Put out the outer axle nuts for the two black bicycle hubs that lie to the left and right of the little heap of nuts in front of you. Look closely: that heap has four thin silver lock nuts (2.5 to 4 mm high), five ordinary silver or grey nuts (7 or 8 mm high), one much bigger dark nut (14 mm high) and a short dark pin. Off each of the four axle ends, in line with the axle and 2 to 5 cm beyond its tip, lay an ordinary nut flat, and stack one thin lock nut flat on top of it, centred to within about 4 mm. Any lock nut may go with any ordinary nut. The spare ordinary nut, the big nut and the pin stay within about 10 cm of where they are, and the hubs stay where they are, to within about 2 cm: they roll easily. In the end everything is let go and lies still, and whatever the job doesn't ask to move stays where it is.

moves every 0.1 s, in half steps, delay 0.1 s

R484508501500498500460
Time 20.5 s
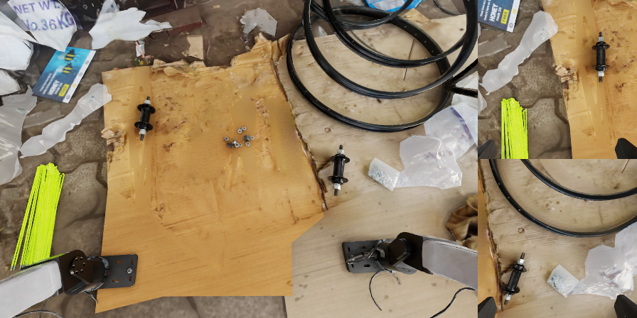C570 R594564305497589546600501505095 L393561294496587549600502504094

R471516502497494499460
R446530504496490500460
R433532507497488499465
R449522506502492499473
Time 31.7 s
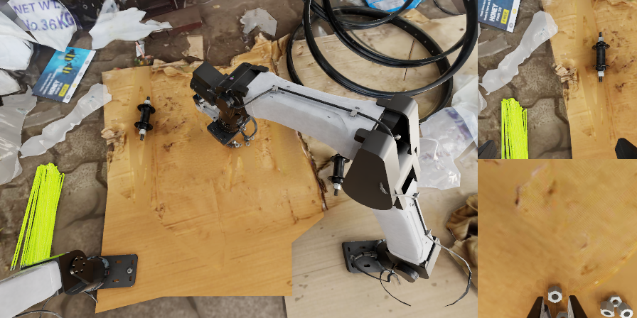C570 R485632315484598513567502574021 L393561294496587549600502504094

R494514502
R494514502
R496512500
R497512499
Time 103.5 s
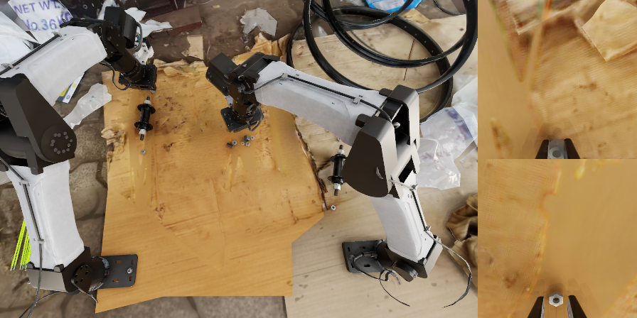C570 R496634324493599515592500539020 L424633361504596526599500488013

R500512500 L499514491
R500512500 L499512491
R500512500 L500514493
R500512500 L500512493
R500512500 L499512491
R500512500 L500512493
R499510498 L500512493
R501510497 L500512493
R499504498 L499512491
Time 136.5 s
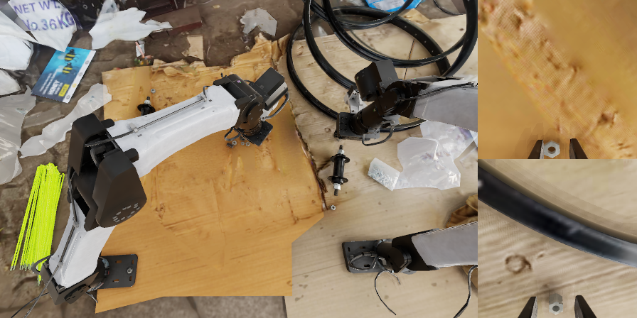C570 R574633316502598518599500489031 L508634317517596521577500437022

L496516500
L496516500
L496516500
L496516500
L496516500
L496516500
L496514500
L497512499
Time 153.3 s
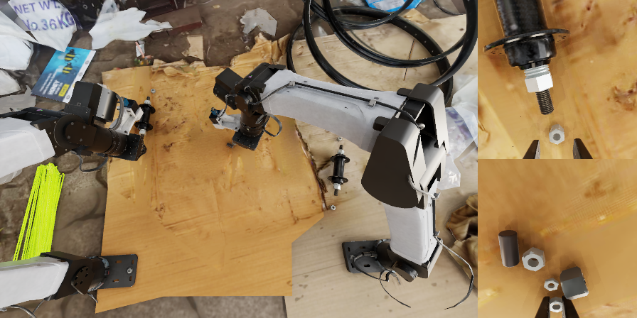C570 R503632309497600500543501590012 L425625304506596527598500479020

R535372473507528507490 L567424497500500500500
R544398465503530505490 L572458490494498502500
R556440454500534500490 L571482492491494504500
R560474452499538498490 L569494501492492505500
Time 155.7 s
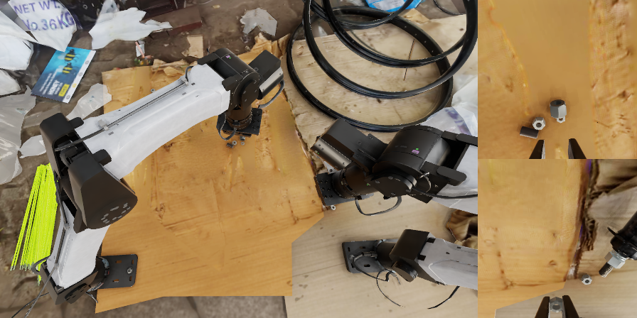C570 R550619268498600502599501515012 L498623313505599515598497482020

R553518471505532497490 L503522493502500506500
R545526478504528495490 L503518493502500506500
R532520491508524497490 L503516493502500506500
R518516503510518501490 L500514493502500506500
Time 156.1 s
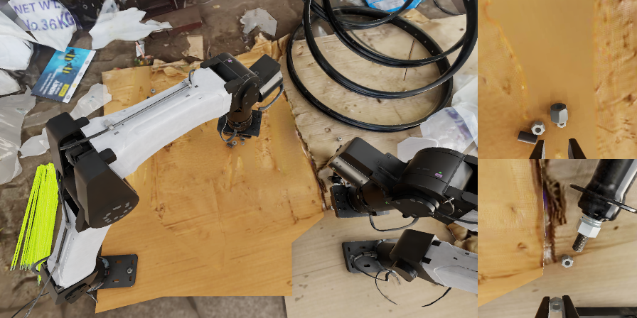C570 R557624261501600499600499503012 L498625313505599514598497483020

R511514510510512501490 L500512493502500506500
R508514512510508501490 L500510493502500506500
R506512513510508501490 L501506494502500506500
R506512513510506501490 L501506494502500506500
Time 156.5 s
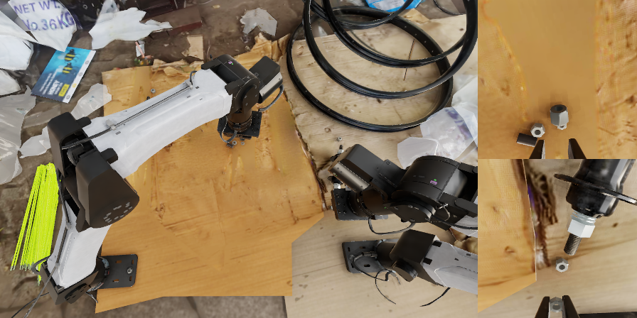C570 R558627261501600500600499500012 L498626313505599514598497483020

R506508513510506501490 L502506492502500506500
R504506514509506499490 L501504494502500506500
R504506514509506499490 L501504494503502505500
R506504513509506499490 L500504493502502506500
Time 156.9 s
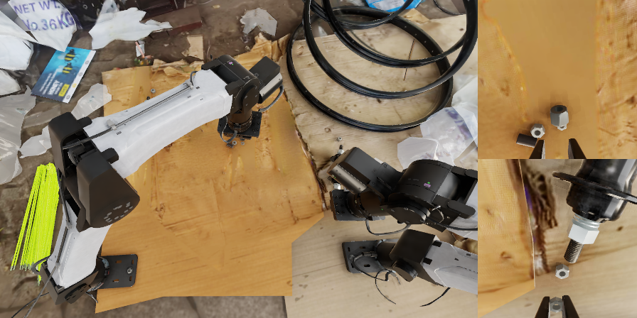C570 R558629261500600501600500500012 L498626313505599514598498483020

R508502512508506497490 L501504494502502506500
R508498512508506497490 L500502493502500506500
R508496512508506497490 L500502493502500506500
R508496512508504497490 L501502494503502505500
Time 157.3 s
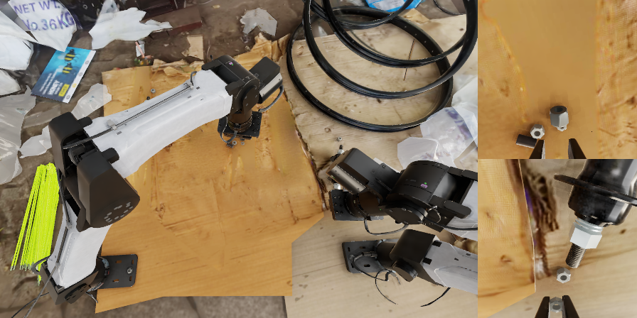C570 R558629261500600501600500500012 L498626313505599514598497483020

R508496512508504497490 L501502494503502505500
R506496510508504497490 L500502493502502506500
R508496509508504497490 L500502493502502506500
R508496509508504497490 L500502493502500506500
R508496509508506497490 L500502493502502506500
R508496509508506497490 L500502493502502506500
R508496509506504498490 L500502493502502506500
R508496509506504498490 L500502493502502506500
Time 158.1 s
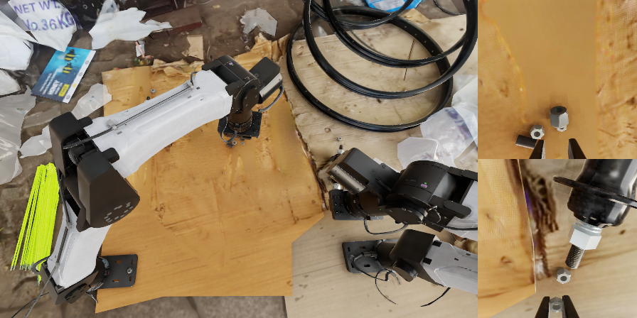C570 R558629261500600502600500499012 L498626313505599514598497483020

R508496509506504498490 L500502493502500506500
R508496509506504498490 L501502494503500505500
R508496509506504498490
R508496509506504498490
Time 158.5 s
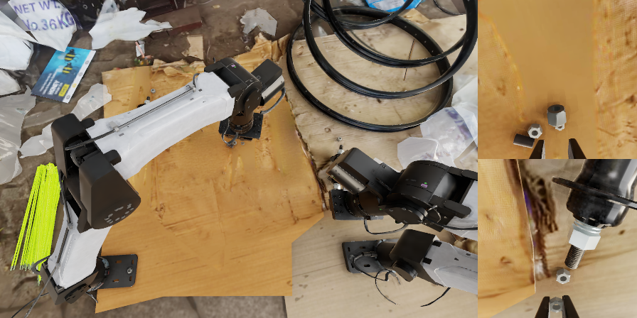C570 R558629262500600502600500499012 L499626313504599515598499482020

R507496507506504498490
R507496507506504498490
R507496507506504498490
R507496507506502498490
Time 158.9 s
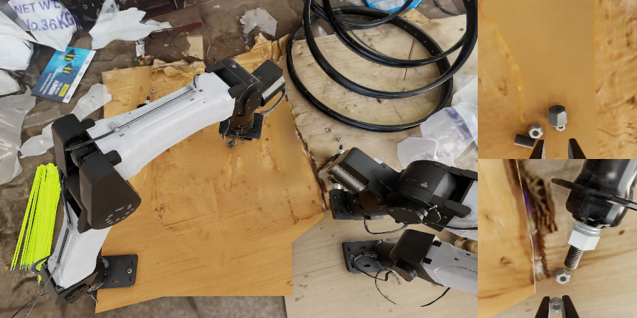C570 R558629262500600502600500499012 L499626313503599516598500483020

R507496507506502498490
R505496508506502498490
R505496508506502498490
R505496508506502498490
R505496508506502498490
R505498508506502498490
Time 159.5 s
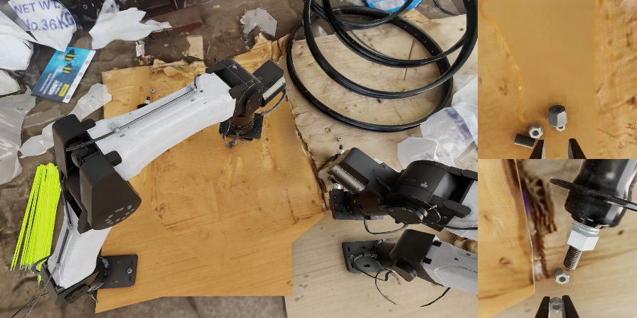C570 R558629262500600502600500499012 L499626313503599516598500483020

R504500507506502498490
R502500503
hold
hold
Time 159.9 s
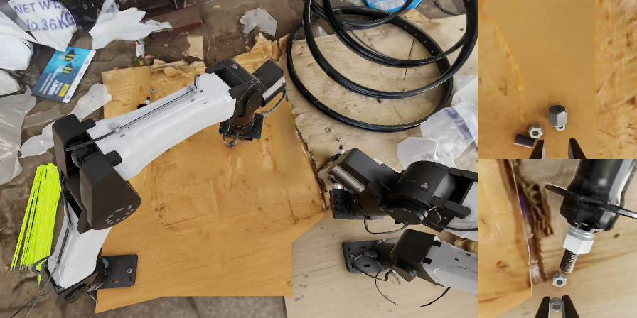C570 R559630262501600504600499498012 L499626313503599516598500483020

hold
hold
hold
hold
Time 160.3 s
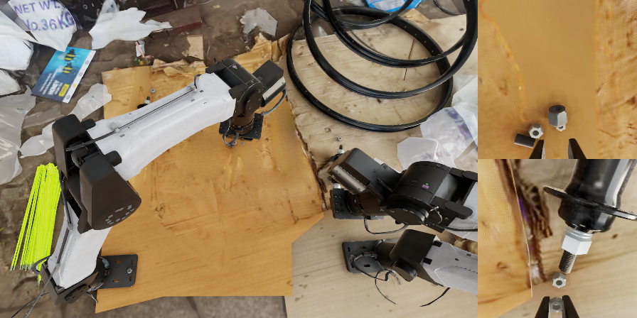C570 R559629263501600504600499497012 L499626313503599516598500483020

hold
hold
R504502502 L502502492497498502500
R505502504 L503502486496496500500
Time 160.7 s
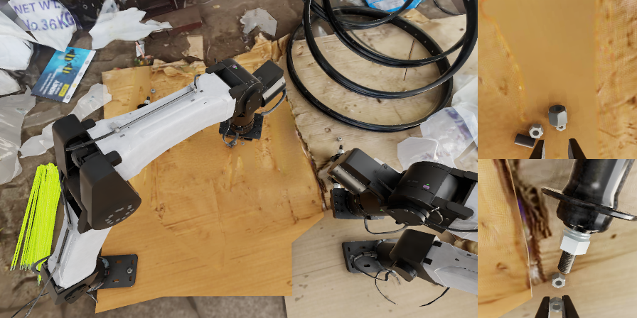C570 R559629263501600505600499497012 L498626313503599516599500483020

R505506504 L504506488
R505508504 L507506493
R502510503 L505510497
R501512502 L504514500
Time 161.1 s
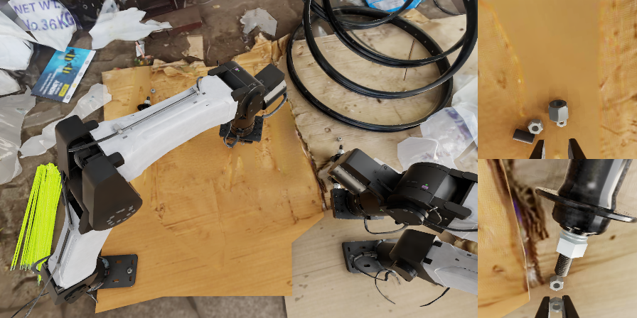C570 R560631263501600505600499496012 L498628311501599514599502484020

R499514503 L506514501
R499516503 L509514503
R499512503 L510512505
R499510503 L510512505
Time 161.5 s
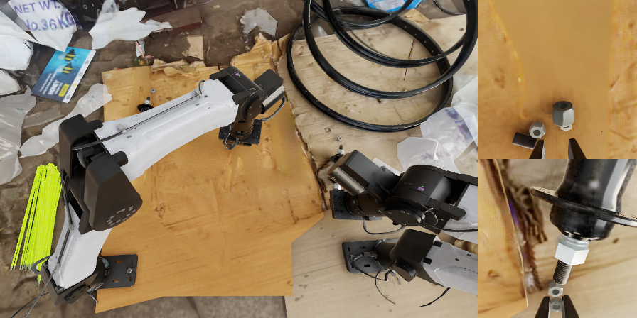C570 R559632263501600505600500496012 L497630310500599513599502484020

R499506503 L509514503
R501506502 L509514503
R501506502 L510512505
R503506501 L510510505
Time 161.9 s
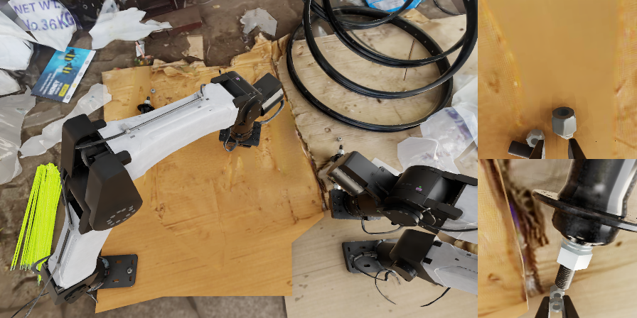C570 R559633263500600505600500496012 L497633310500599513599502484020

R503506501 L510508505
R503506501 L509508503
R503504501 L509508503
R503504501 L510508505
R502504499 L510508505
R503504501 L510508505
R503504501 L509508503
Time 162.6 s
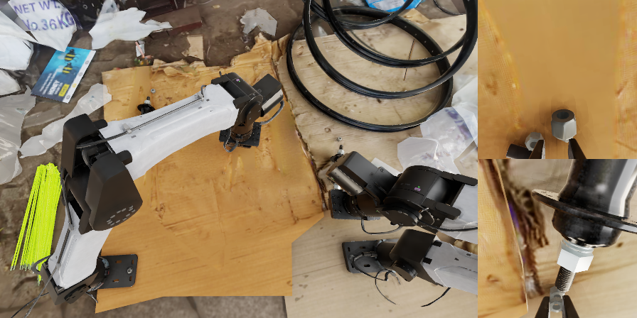C570 R559633263500600505600500496012 L497633310500599513599502484020

R502504499 L509508503
R504504500 L510508505
R504504500 L510508505
R504504500 L510508505
R502502499 L510508505
L510508505
L509508503
R502502503 L513482506503500493500
R502502503 L514462507505500492500
R502502506 L517446508508500490500
R500500504 L518434510507500488500
L516432506505500490500
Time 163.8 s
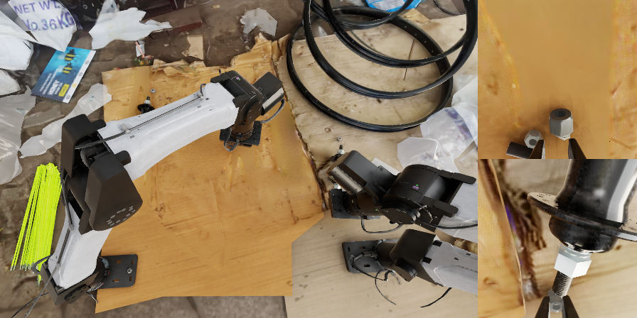C570 R560634263501600505600499497012 L498631311501599514599501484020

L515430505506500491500
L511438502506500491500
L509460499503500493500
L506472498501500497500
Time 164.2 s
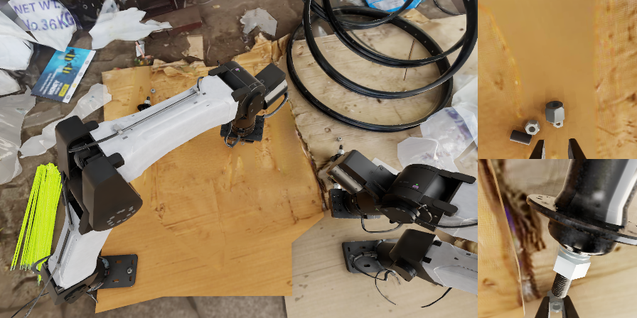C570 R560634263501600505600499497012 L499627311502599515599501484020

L508478502
L509484503501500497500
R497498502 L507498500499500498500
R497498502 L508498502
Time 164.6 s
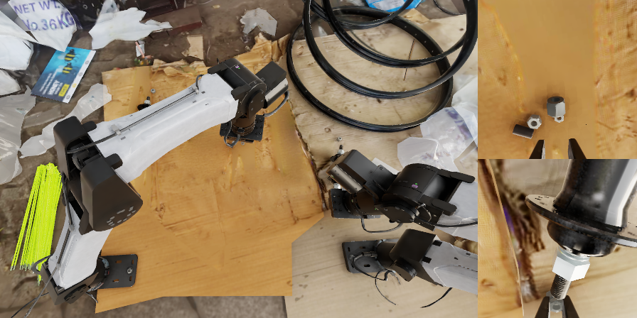C570 R560634263501600505600499498012 L499626311501599514599501484020

L508498502
R497498502 L508494502
R497498502 L509492503
R497498502 L509490503
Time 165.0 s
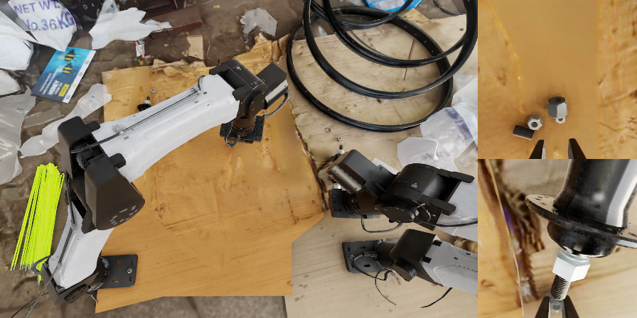C570 R560634264501600505600499498012 L498626310500599514599502484020

R497498502 L511490502
L509490503
L509490503
L509490503
L511490502
L509490503
L511490502
L511490502
L509490503
L509490503
L509490503
L509490503
L509490503
L509490503
L508494502
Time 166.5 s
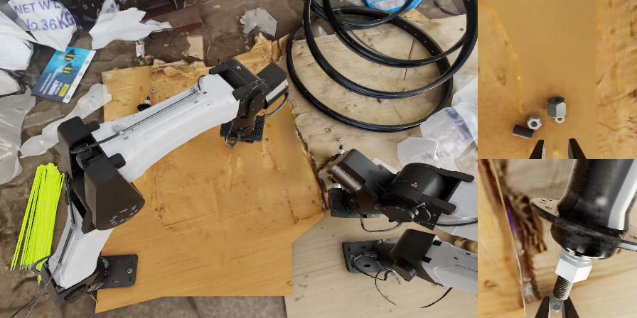C570 R560634264501600505600499498012 L499626311501599514599501484020

L506496501
L506496501
L507496500
L506498501
L506498501
L504498500
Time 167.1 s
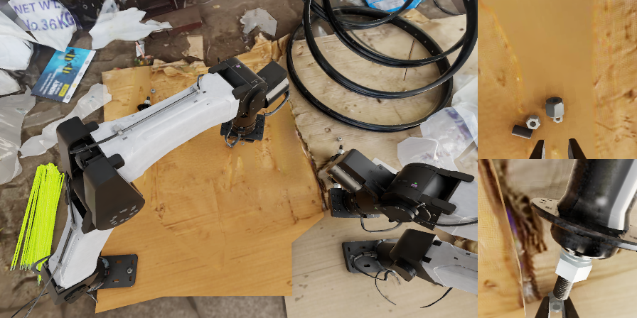C570 R560634264501600505600499498012 L499625311501599515599501484020

L504498500
R499500498 L503498498501490497500
R500500496 L502500496503482498500
L502500496504476500500
L502502499506472498500
L499504503506480498500
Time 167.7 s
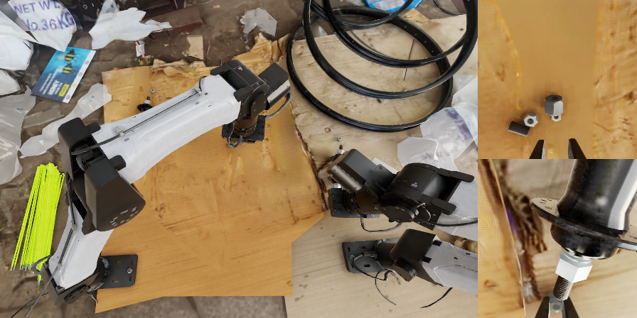C570 R560634264501600505600499498012 L500626310501599515600500493020

L496508505504486500500
L494512506504492500500
L497510507504496500500
L498512508504496500500
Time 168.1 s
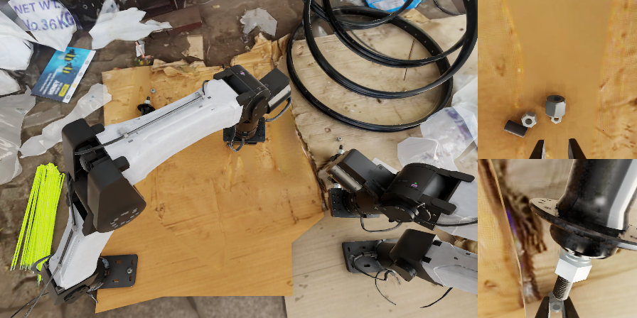C570 R560634264501600505600499497012 L499629309499599515600501498020

L501508509506498498500
L500512507506498498500
L497516507
L499512506
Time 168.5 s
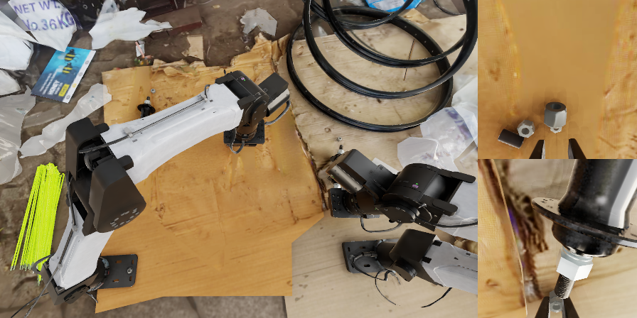C570 R559633264501600505600500497012 L499632309499599515600501499020

L503506508506500498500
L503504508506500498500
L503502508
L499504506
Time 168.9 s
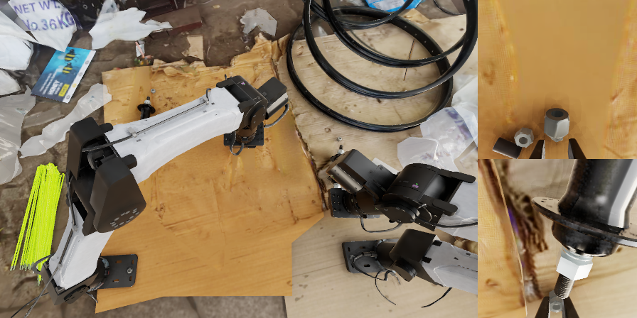C570 R560633264501600505600499497012 L500633310500599516600500499020

L499504506
L498502504
L498500504
L498500504
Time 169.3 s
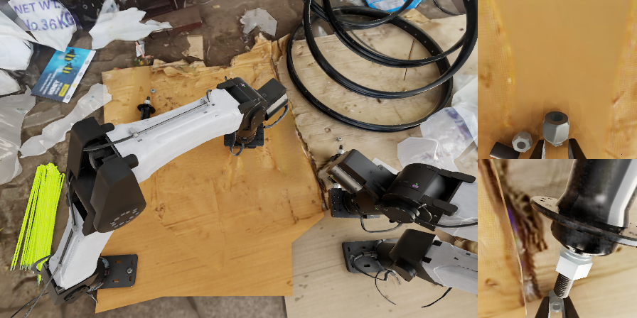C570 R560633264501600505600499497012 L499634310500599516600501499020

L498498504
L498496504
L498498504
L498496504
L498496504
L498496504
L498496504
L498496504
L498496504
L498498501
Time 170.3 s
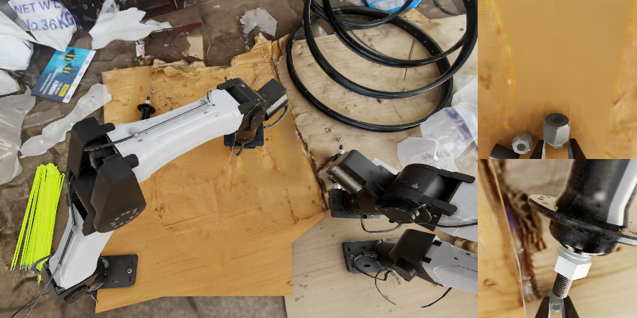C570 R560634263501600505600499497012 L499635310499599517600501499020

L498498501
L498496501
L499496503
L499496503
L499496503
L499496503
L499496503
L499496503
L499496503
L499496503
L498496501
L498496501
R500500500500500500522 L498500501
R500500500500500500522 L498504501
R498500501500500500518 L498508501
L497512499
L497512499
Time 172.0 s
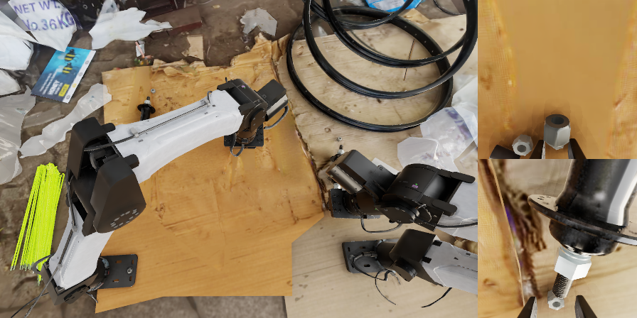C570 R560634263501600505600499497032 L499635310499598517600501499020

L497512499
L497512499
L497512499
L497512499
L497512499
L497512499
L497512499
R499482498 L497512499500500500481
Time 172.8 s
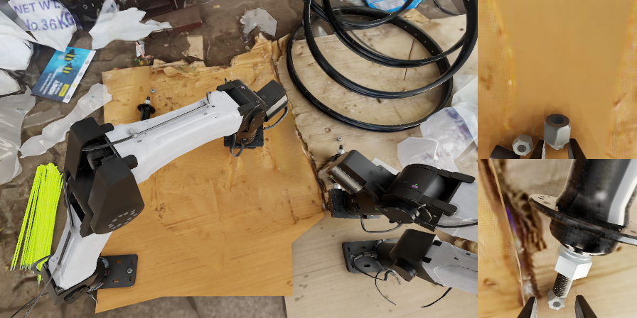C570 R560634263501600505600499497032 L499635310499598518600501499020

R497464495502500503500 L497512499500500500481
R500436496505496504500 L500512500499500498493
R503412501508494505500 L500512500497500499493
R516414514511480502500 L500512500497500499493
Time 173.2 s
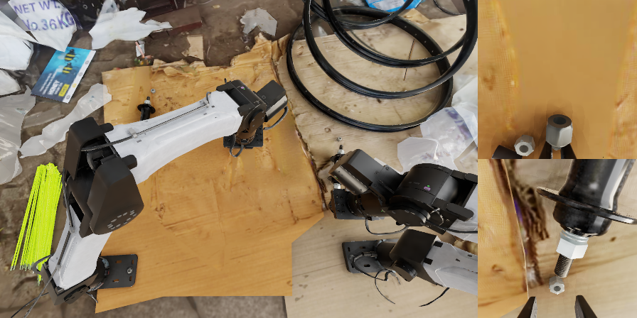C570 R559626263498600507600502498032 L499635310499598518600501499008

R532426520514468496500 L500512500
R542442525516456495500 L500512500
R544448531520452494500 L500512500
R537448536522446498500 L502512499
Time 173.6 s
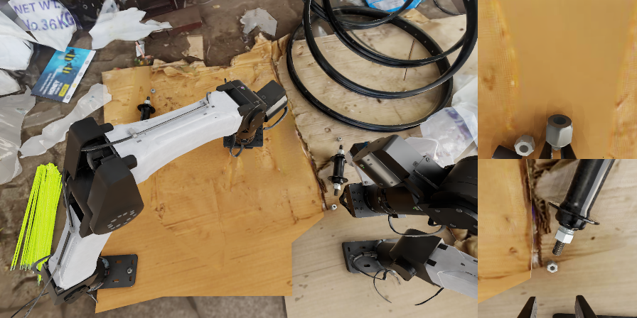C570 R563617266495599513599503513032 L499635310499598518600501499008

R532446539523442499500 L502512499
R530444540524442501500 L501512497
R522446538522444505500 L502512499
R514456529518452505500 L501512497
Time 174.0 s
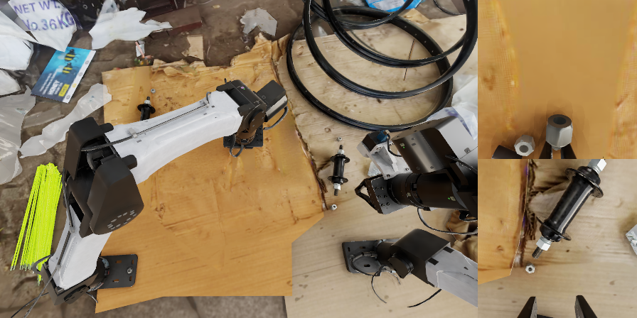C570 R569610271491597522594501534032 L499635310499598518600501499008

R508462523515458505500 L502512496
R504466521512466504500 L503512498
R504466521510472505500 L502512499
R501468521510476505500 L502512499
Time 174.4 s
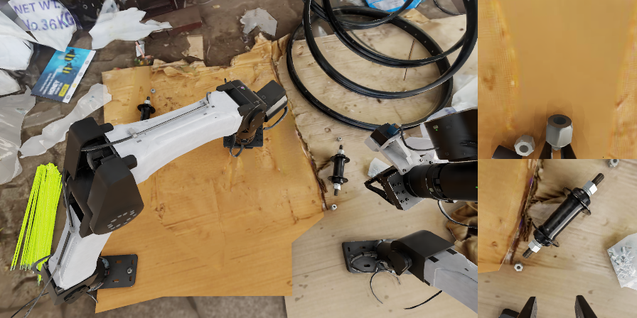C570 R571606274486596524588501548032 L499635310499598518600501499008

R502472518510480505500 L502512499
R501476516509482506500 L501512497
R501484516508488505500 L502512499
R502492518506492506500 L503512498
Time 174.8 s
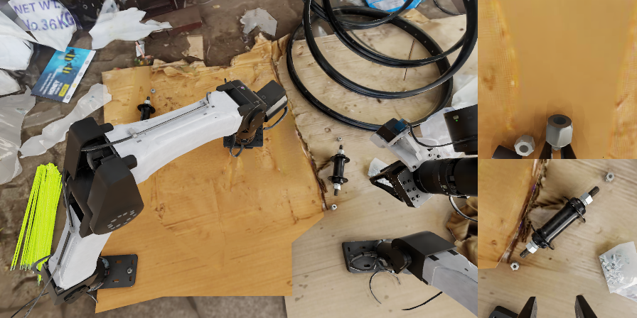C570 R573604275483595525585501553032 L499635310499598518600501499008

R499494517505494504500 L501512497
R498494515508496505500 L501512497
R495492515508496505500 L502512499
R495490515508496505500 L503512498
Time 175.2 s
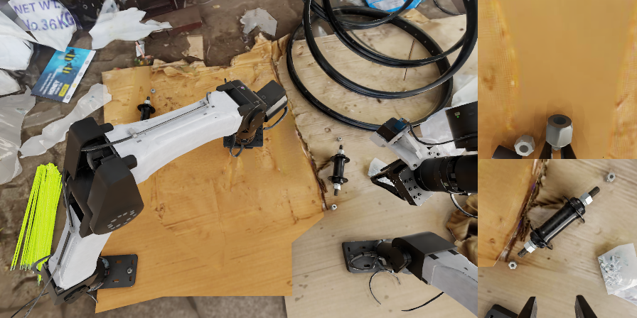C570 R573605276483596524584501555032 L499635310499598518600501499008

R496492512507498503500 L501512497
R496492512507498503500 L502512499
R497492514508498505500 L502512499
R499492513507500503500 L502512496
R497492514507500503500 L502512496
R496492512507500503500 L501512497
R497492514507500503500 L502512499
R499492513507500503500 L502512499
R499492513507500503500 L502512499
R499492513507500503500 L502512499
R499492513507500503500 L502512499
R499492513507500503500 L503512498
R497492514507500503500 L502512496
R497492514507500503500 L502512496
R497492514507500503500 L502512499
R499492513507500503500 L502512499
R499492513507500503500 L502512499
R498492511507500503500 L502512499
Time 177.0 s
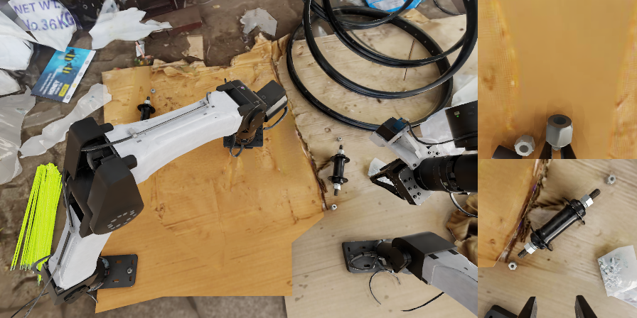C570 R573605276482595524583501555032 L499635310499598518600501499008

R498492511505500504500 L502512499
R497494509505500504500 L501512497
R497494509 L502512496
R498494508 L502512496
R498494508 L503476501501500494493
R498494508 L505442504505500492493
R498494508 L502408503505500492493
R498494508 L500376504506500491493
R498494508 L475364521506502491493
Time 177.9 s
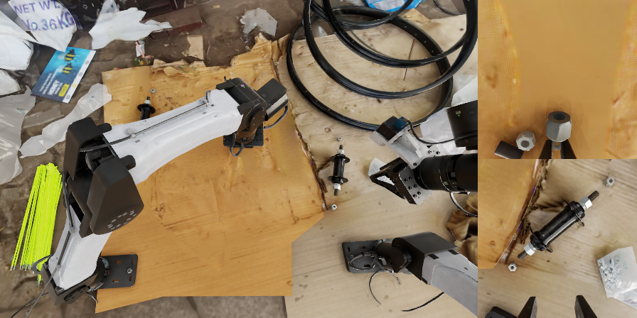C570 R573604277482595525584501555032 L500630311500598519600500499008

R497494507 L448370526504504495493
R497494507 L419406537
R499494506 L409436547
R499494506 L410460546502506499493
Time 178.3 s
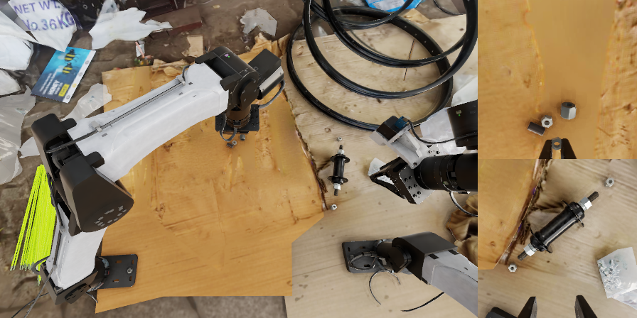C570 R573604277482595525583501555032 L492619317501598520600499499008

R497494507 L418474543502508499493
R499494506 L428476546505510497493
R499494506 L434472549508510495493
R499494506 L432466553510510494493
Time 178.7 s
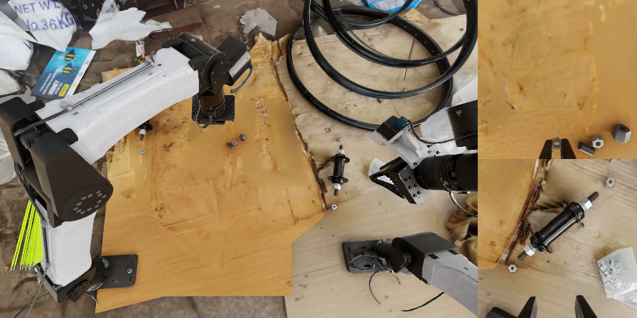C570 R573604277482595525583502555032 L477623323497599516600503498008

R499494506 L431462556510510494493
R497494507 L431462556510512494493
R499496506 L430462554510512494493
R499496506 L429460553510512494493
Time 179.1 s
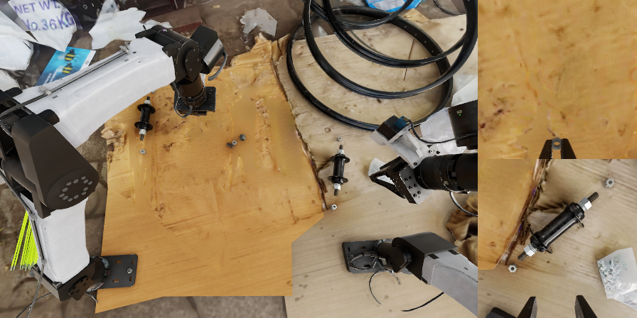C570 R573604277481595525583502555032 L466624331498599517600503496008

R498496504 L433458550512510492493
R498496504 L432456553513510494493
R499496503 L432456553513510494493
R499496503 L432456553513512494493
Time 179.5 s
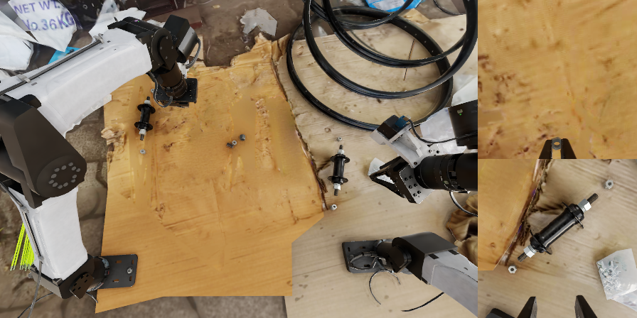C570 R573604277481595526583502555032 L453624339499598518600502495008

R499496503 L432456558513510494493
R499496503 L433458562513510494493
R499496503 L435464561511510495493
R499496503 L431482556507510496493
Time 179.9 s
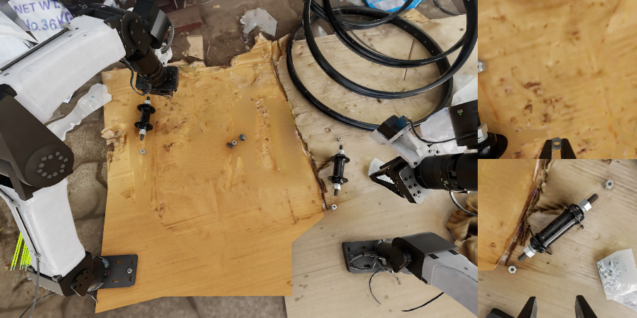C570 R573604277481595526583502555032 L442619348501597523600501493008

R499496503 L429494548503510498493
R499496503 L431494544502510499493
R499496503 L456488531502510499493
R499496503 L465492527503510498493
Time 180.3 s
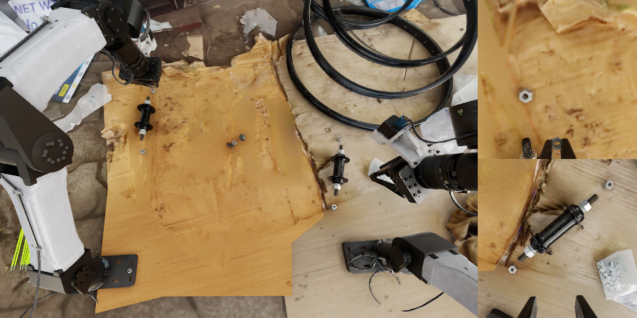C570 R573604277481595526583502555032 L430621356501597524600501492008

L472500520501508497493
L472506523501508497493
L469506522502504496493
L475506516
